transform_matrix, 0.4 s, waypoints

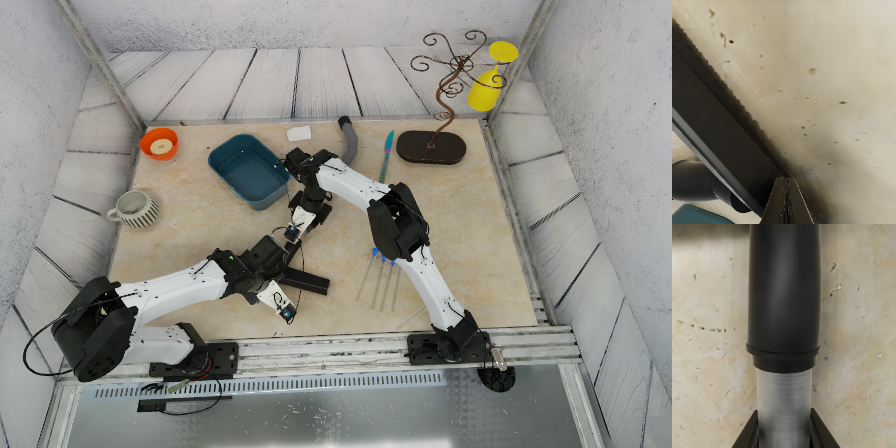R 342 42 27, -15 24 -96, 49 86 14, 31. L 176 130 39, 28 -16 -95, -59 75 -30, 0. Camera -171 -10 968, 48 -3 -88, -5 -100 1
right matrix: -0.858 0.489 -0.154 0.342 0.447 0.861 0.243 0.042 0.251 0.140 -0.958 0.027; gripper: 0.031
left matrix: -0.754 -0.594 0.280 0.176 -0.646 0.746 -0.158 0.130 -0.115 -0.300 -0.947 0.039; gripper: 0.000

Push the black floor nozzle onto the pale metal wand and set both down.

right matrix: -0.846 0.506 -0.169 0.339 0.459 0.851 0.254 0.045 0.273 0.137 -0.952 0.031; gripper: 0.000
left matrix: -0.757 -0.593 0.275 0.176 -0.645 0.747 -0.162 0.129 -0.110 -0.300 -0.948 0.043
